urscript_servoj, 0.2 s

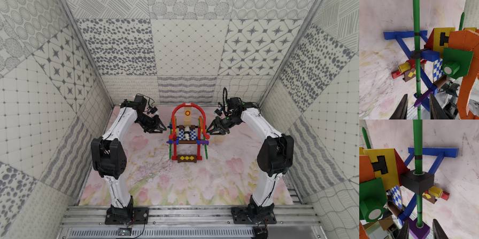R joints 10 111 101 -70 -44 14, 372 -117 180, -1 71 -71, -1 -71 -71, 31. L joints -8 110 102 -72 42 -12, 373 145 197, 3 -69 -72, -1 -72 69, 29. Camera -118 57 881, 64 -1 -77, 0 -100 0
servoj([0.1812, 1.9327, 1.7569, -1.2276, -0.7728, 0.2415]) # right
rq_move(168) # right
servoj([-0.1389, 1.9120, 1.7782, -1.2633, 0.7363, -0.2055]) # left
rq_move(174) # left

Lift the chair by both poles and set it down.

rq_move(170) # right
servoj([-0.1568, 1.9412, 1.7356, -1.2147, 0.7730, -0.2276]) # left
